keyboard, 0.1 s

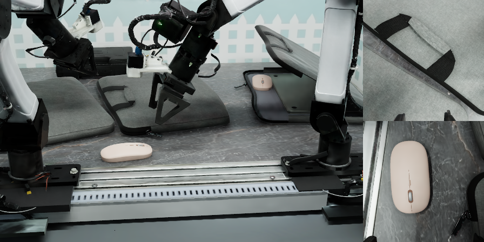R -51 409 985, -52 85 -10, -18 0 98, 78. L -224 361 1117, 37 76 53, 82 0 -57, 33. Camera 502, 0 40 91, 100 0 0

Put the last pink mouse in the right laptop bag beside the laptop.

R> r1 w1 x1
